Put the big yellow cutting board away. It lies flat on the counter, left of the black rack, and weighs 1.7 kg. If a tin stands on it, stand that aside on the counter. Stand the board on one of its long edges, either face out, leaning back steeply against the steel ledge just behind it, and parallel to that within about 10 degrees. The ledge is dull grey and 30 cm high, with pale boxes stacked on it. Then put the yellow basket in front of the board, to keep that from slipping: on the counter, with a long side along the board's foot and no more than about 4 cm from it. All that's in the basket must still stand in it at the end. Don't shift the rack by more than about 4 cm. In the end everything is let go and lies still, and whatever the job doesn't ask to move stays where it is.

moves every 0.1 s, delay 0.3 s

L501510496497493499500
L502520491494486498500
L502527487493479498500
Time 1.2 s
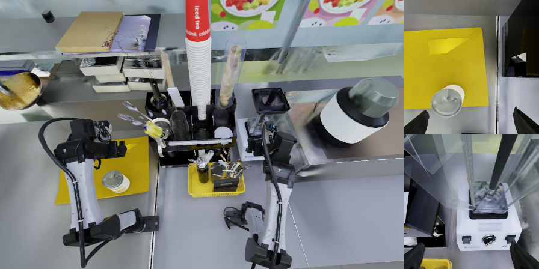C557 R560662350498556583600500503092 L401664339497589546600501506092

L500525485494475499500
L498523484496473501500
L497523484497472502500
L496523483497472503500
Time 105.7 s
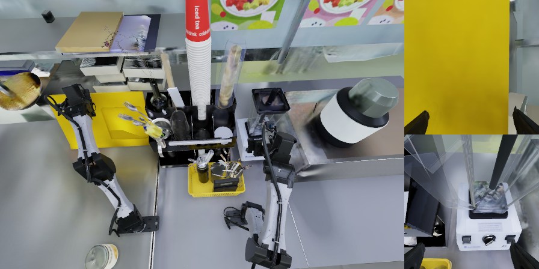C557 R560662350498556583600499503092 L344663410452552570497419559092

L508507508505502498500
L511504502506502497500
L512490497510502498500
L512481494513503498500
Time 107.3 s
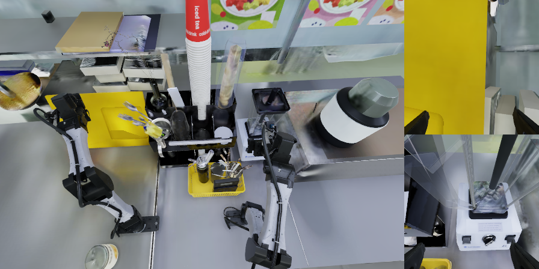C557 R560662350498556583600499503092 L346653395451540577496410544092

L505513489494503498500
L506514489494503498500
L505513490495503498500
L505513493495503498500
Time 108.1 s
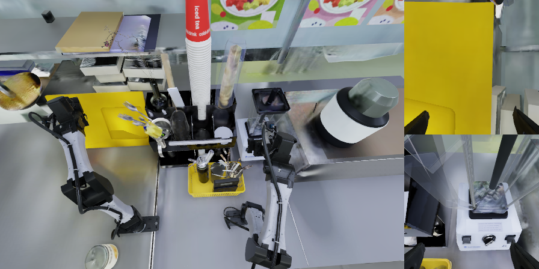C557 R560662350498556583600499503092 L347653389451544575497413549092

L504512498496503498500
L503510499497502499500
L502506500
L502504500
hold
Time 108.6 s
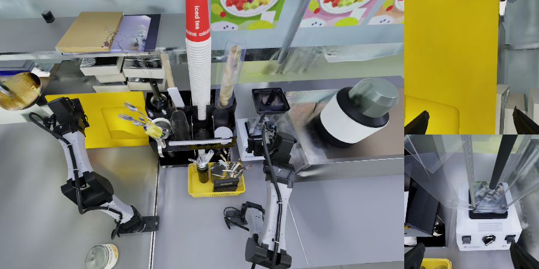C557 R560662350498556583600499503092 L347655388453547575496414551092

hold
hold
hold
L508504489497507503500
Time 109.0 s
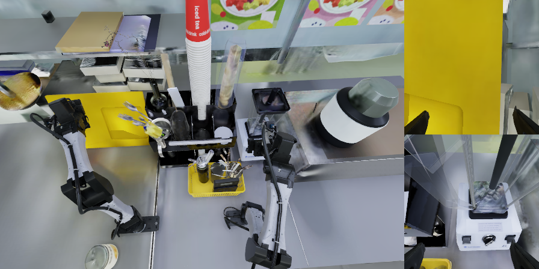C557 R560662350498556583600499503092 L347656388454547575497415552092

L516508479494513505500
L521507471492519508496
L522505470492522510500
L525509471491524510495
L526513472490525510500
L527515473490525510495
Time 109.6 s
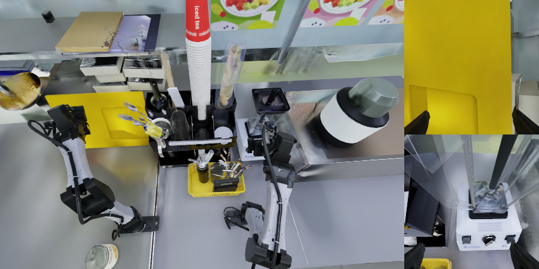C557 R560662350498556583600499503092 L353659378462551577509419558088

L527514473490525511500
L527513473491526511500
L526512473491526511500
L526513473491526511495
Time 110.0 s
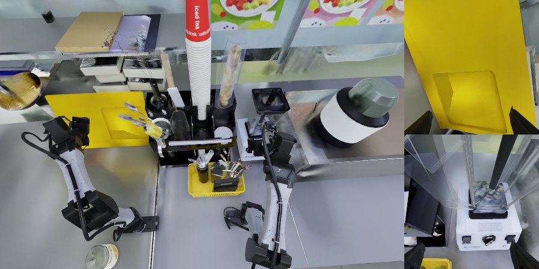C557 R560662350498556583600499503092 L360663368474556578527426562083

L526513473492526511495
L526512472492526512495
L526512472492526512500
L517507484496519509500
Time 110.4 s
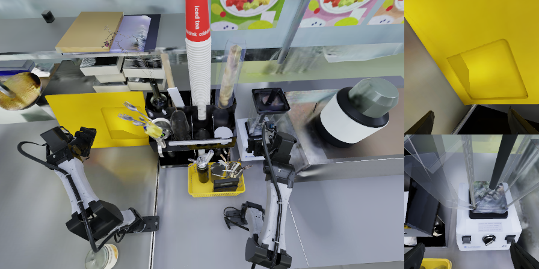C557 R560662350498556583600499503092 L369668357487564576547437561079

L516508484496519509500
L519512479494520508500
L515510483495516506500
L516508483496517508494
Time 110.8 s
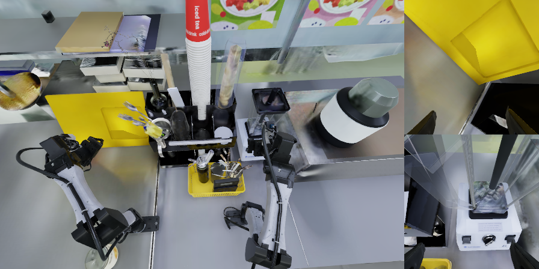C557 R560662350498556583600499503092 L377671347498569572566447553075

L519511479494519508494
L516510483495515506500
L515508483496517508500
L519512479494518507500
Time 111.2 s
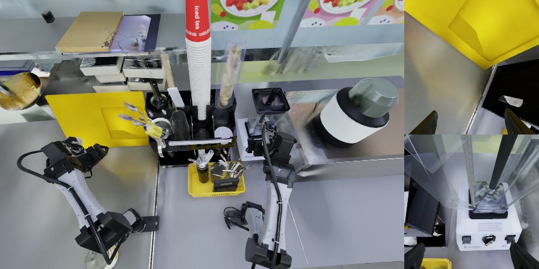C557 R560662350498556583600499503092 L383674339505575566577455545071

L516511482495515506500
L517510482495516507495
L520513478494516507495
L517513480494514507500
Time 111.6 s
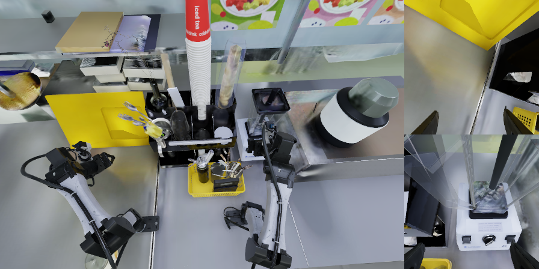C557 R560662350498556583600499503092 L391678330512580559587463532070

L519513480494515508500
L522515479492516508500
L524516478491515507500
L526515480492513506495
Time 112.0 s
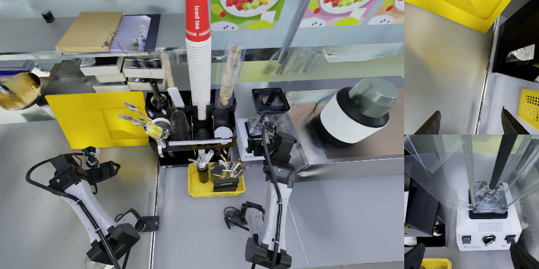C557 R560662350498556583600499503092 L397680323514583554592469522065

L528516481492511505495
L530517482492509505500
L530516485493503503500
L531516488493498501500
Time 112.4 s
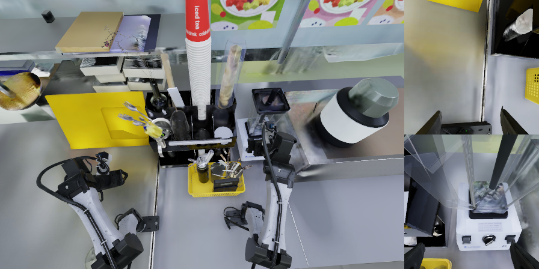C557 R560662350498556583600499503092 L408685314517587546597478506061

L527514492494494500500
L523513495494490499500
L520512496495488499500
L520511497496487499500
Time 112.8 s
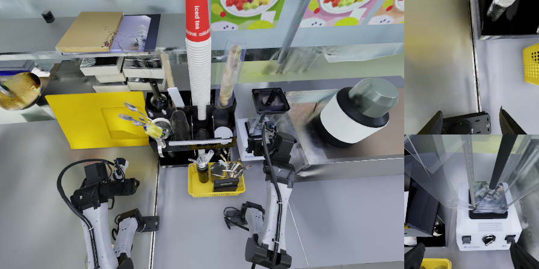C557 R560662350498556583600499503092 L420688309519589542598482494061

L520511499497487499500
L520511501498487499500
L523511502499487499500
L527511503500487498500
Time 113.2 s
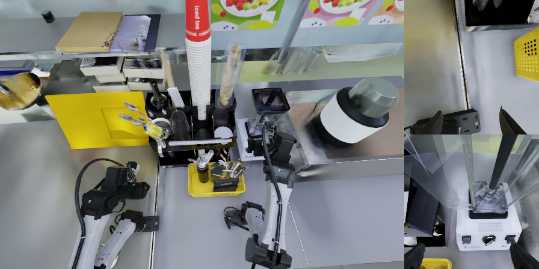C557 R560662350498556583600499503092 L431692305522590539598480491061

L531511506501487497500
L533512509501486496500
L533513509501487497500
L534512511501489496500
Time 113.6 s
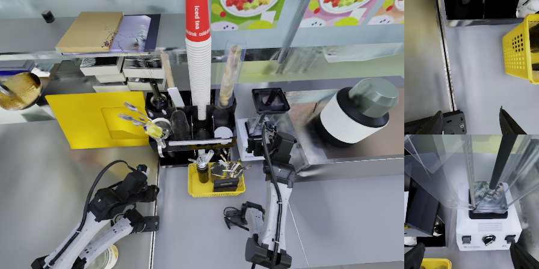C557 R560662350498556583600499503092 L443695303527588539596475490061

L535511513502490496500
L535510513502491496500
L525509510502493498500
L521508510502494499500
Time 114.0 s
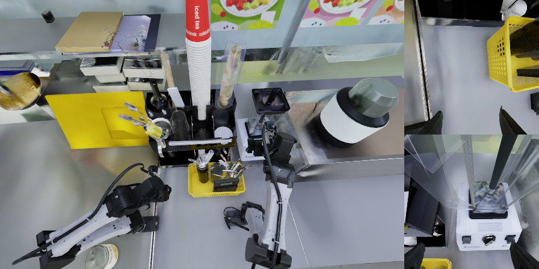C557 R560662350498556583600499503092 L457698305532585541594468494061

L519507510502495499500
L519506509502495499500
L516507508502496499500
L513506507502496500500
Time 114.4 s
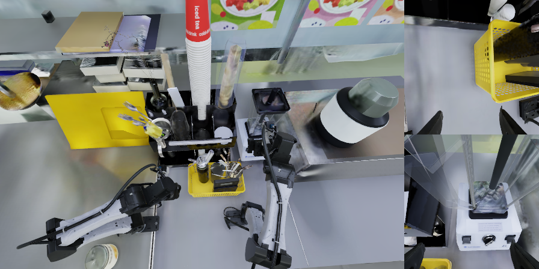C557 R560662350498556583600499503092 L465700307534584543593464497061

L510506506502497501500
L509505506501497501500
L509505506502497500500
L510505506502497500500
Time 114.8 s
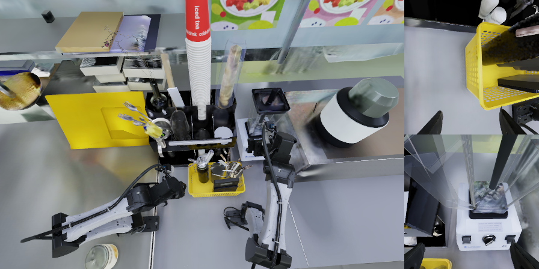C557 R560662350498556583600499503092 L470701308536582544592461497061

L509505505501497501500
L506506504501497502500
L505504504501497502500
L504502504501498501500
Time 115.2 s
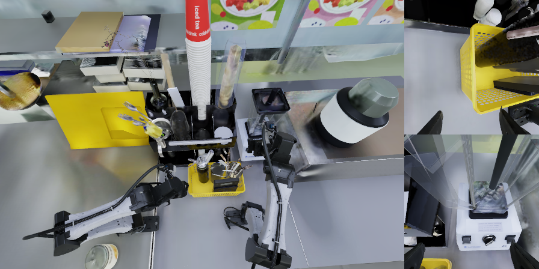C557 R560662350498556583600499503092 L473701309538581545591459497061

L503502504
L503502504
L503502503
L502502503
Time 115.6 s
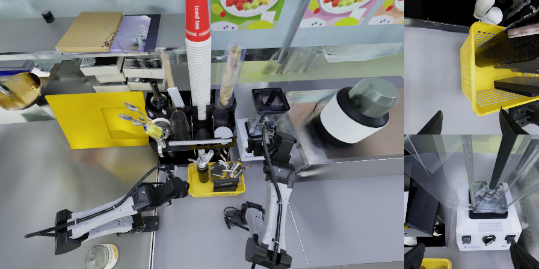C557 R560662350498556583600499503092 L474702309537581545591460498061

L501500502
L501499502
hold
hold
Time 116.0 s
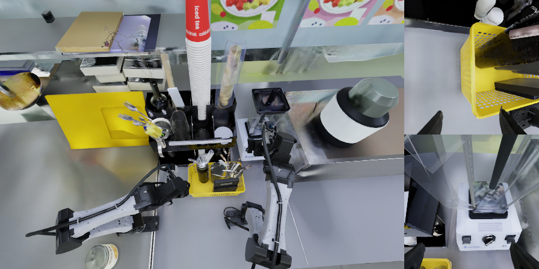C557 R560662350498556583600499503092 L474702310536581546592461499061

hold
L501498500
L501498500
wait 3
L507511504501499504500
L514524507501498509500
L512525507501497510500
L507524506498498509495
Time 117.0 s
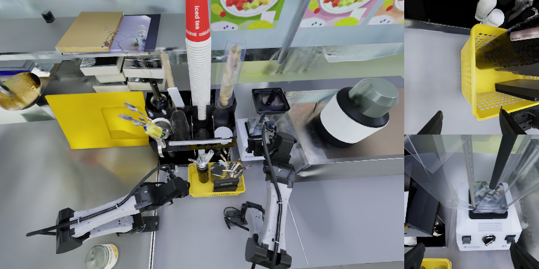C557 R560662350498556583600499503092 L475703310535581547592461499061

L506518505497498506495
L505517504496499506500
L504517503495500505495
L503514502495501503495
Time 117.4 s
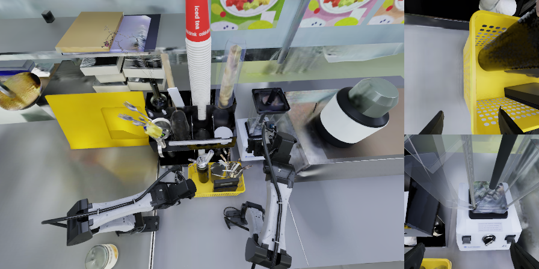C557 R560662350498556583600499503092 L479713312525586545596472500056

L503512500494501502500
L502511500494501502500
L502510501494501502500
L501508501495501501500
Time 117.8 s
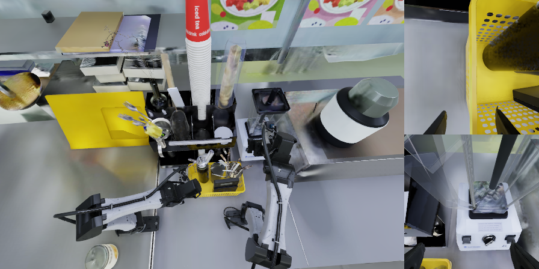C557 R560662350498556583600499503092 L480718312520588543598478501052

L501505501496501502484
L502502501497501503484
L502502500497501503479
L501502500497501502486
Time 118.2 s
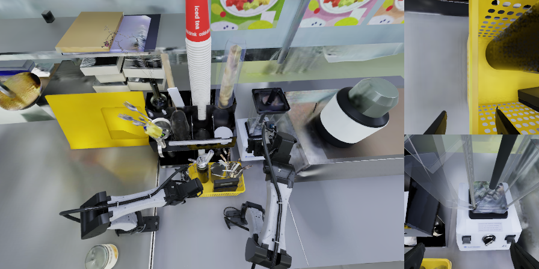C557 R560662350498556583600499503092 L481720312518590539598480501047

L499502499497501501482
L498502498497501501488
L498502498498501501494
L500502498
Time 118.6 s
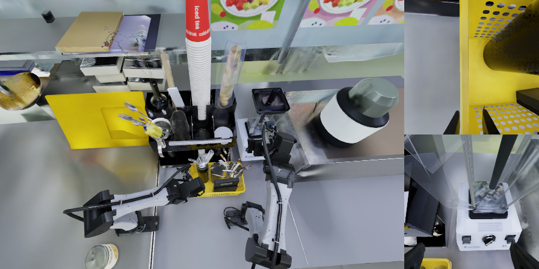C557 R560662350498556583600499503092 L482720312517591539598482501020

L500502498
L500502498
L500502498498501500489
L500502499498501500489
L502501498
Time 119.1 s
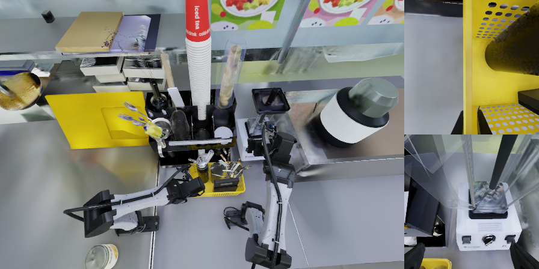C557 R560662350498556583600499503092 L482720312516591539598483501012

L502501498
L502501499
L502500499
L501498499
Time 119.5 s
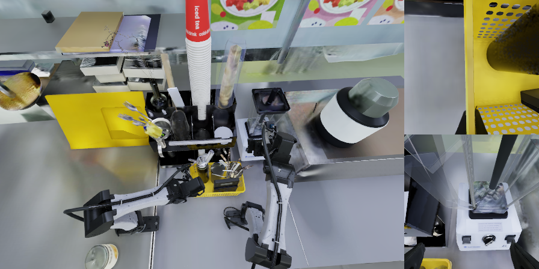C557 R560662350498556583600499503092 L481721313514591538599485500005

L501498498
L502498499
L502498499
L502498498
L502498499
L502498499
L502498499
L502499499
L502499499
L502498499
L502499499
L502499498
L502499498
L498499497
L494499496
L486499493499501499496
L479499491
L468500487499502499496
L462501487500502499496
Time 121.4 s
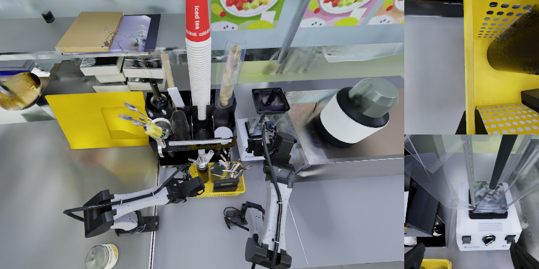C557 R560662350498556583600499503092 L481720313515591538599485499005

L456501487500502499496
L453501489501502499496
L463501493
L463501494503502500497
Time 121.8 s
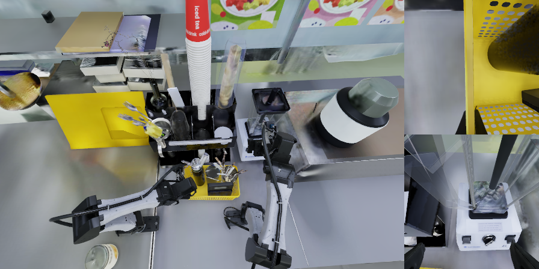C557 R560662350498556583600499503092 L472720309517592535599484495005

L461501495503503500497
L465500496503502501497
L465501497504503501497
L464501498504504500497
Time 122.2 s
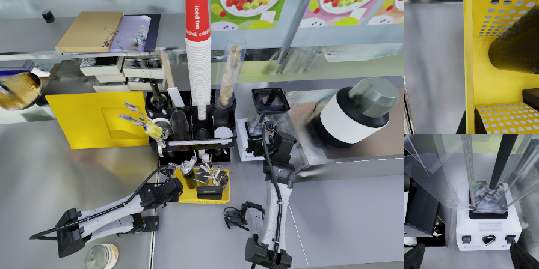C557 R560662350498556583600499503092 L460720306519593533598482492005

L461500498504504500497
L464500499504504501497
L472500500504506501497
L477500500503507500497
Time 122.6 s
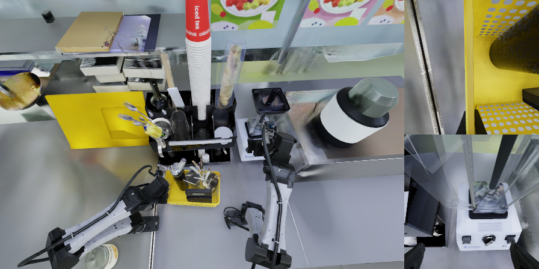C557 R560662350498556583600499503092 L447720304520593531598482490005

L482500500503507499497
L485500500503508499497
L487500499503508499497
L488499499503508498497
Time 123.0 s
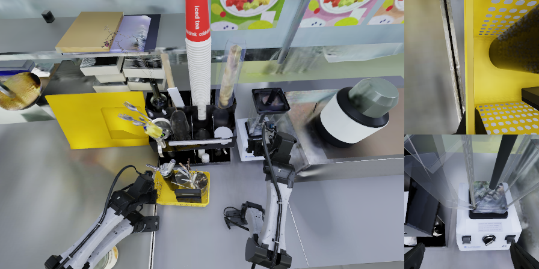C557 R560662350498556583600499503092 L436720304518593532598484491005

L490499499502508498497
L492499500502508497497
L493499500502509496497
L492498501503509496497
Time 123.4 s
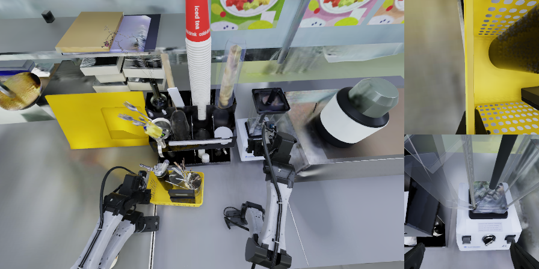C557 R560662350498556583600499503092 L427720304516593532599486491005

L492498501503509496497
L493497501502510496497
L490497502502510497497
L487497503502510498497
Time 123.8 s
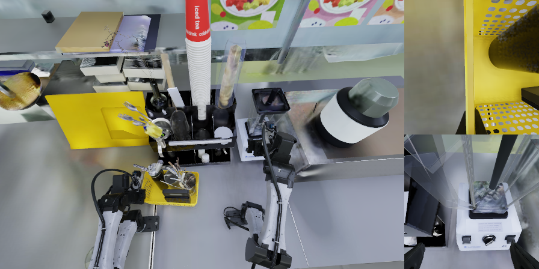C557 R560662350498556583600499503092 L422721305517593533599485491005

L484497503502509498497
L482497503502508497497
L476497505502508497497
L472498506502507496497
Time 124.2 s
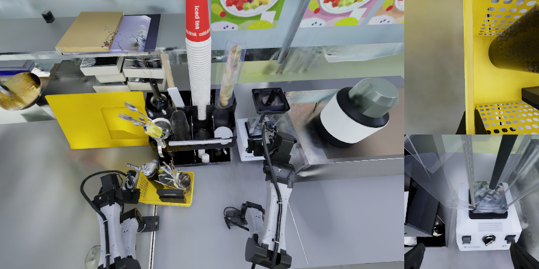C557 R560662350498556583600499503092 L415721305518593533598485489005

L468498507502507496496
L467498507503506496496
L478497506503506497496
L479498506502506497496
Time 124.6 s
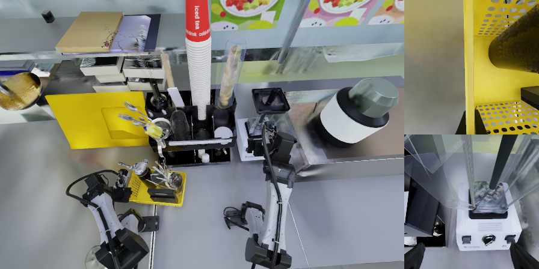C557 R560662350498556583600499503092 L403721307518593532598485487005

L476499505502506496496
L479499505502504496496
L476499505502503496496
L475499505502503496496
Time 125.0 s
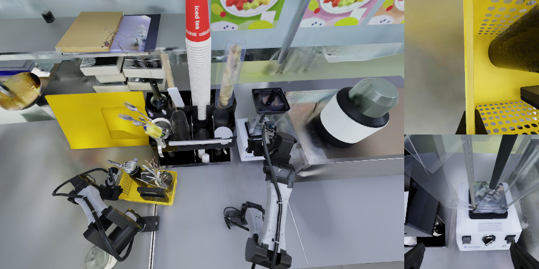C557 R560662350498556583600499503092 L392721309519593531598485485005

L481499505502503496496
L478499505502503496496
L476499505501503495496
L480499505501503495496
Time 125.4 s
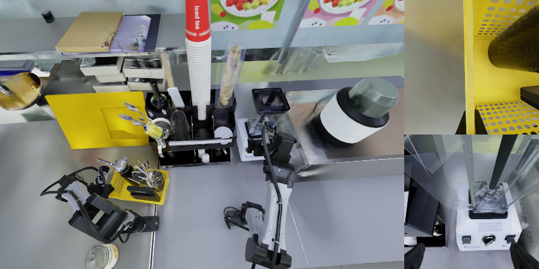C557 R560662350498556583600499503092 L380721311519593532598485484005

L479499504501502495496
L477499504501502495496
L482499504501502495496
L480499504501501495496
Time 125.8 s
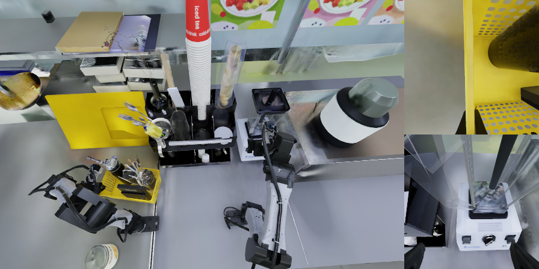C557 R560662350498556583600499503092 L368721314519593532598486483005

L477499505501501495496
L482499504501501495496
L480499507501500495496
L479499509500500494497
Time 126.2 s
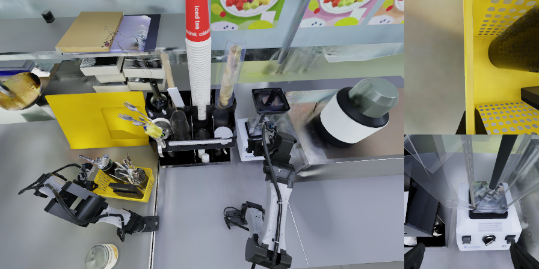C557 R560662350498556583600499503092 L358721315519593532597486483005

L484499509501500494497
L483498513501497494497
L483498518500495494497
L488498518500495494497
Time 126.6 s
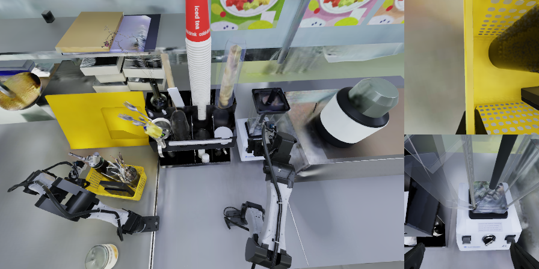C557 R560662350498556583600499503092 L346721319519593532598486483005

L495498527500491494497
L502498536501489493497
L507498534501491493497
L510498539501491493497
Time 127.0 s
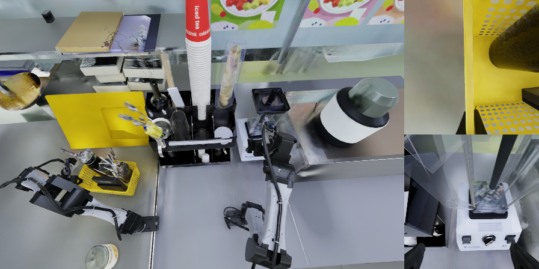C557 R560662350498556583600499503092 L337721323516593533598487487004

L512498542501491493497
L513498538501493493497
L514498538501494493497
L513498534501495493497
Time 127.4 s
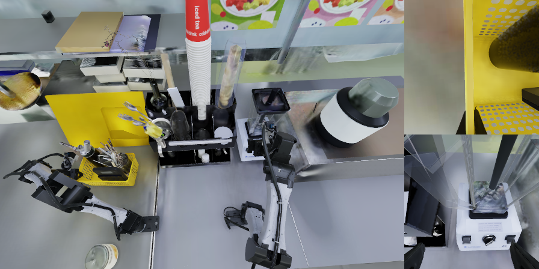C557 R560662350498556583600499503092 L334721332513593534599487496004

L513498531501497493497
L514498524502498494497
L515498521502499494497
L515498520502500494497
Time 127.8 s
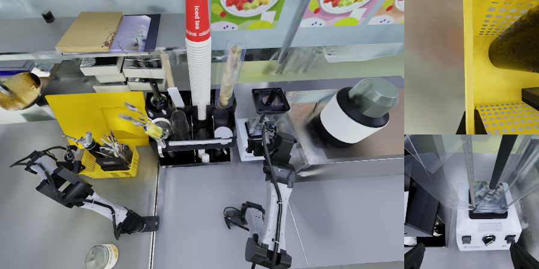C557 R560662350498556583600499503092 L334721341512593535599487501004

L515498522502501494497
L516498521502501493497
L517498519502501493497
L517498518502501494497
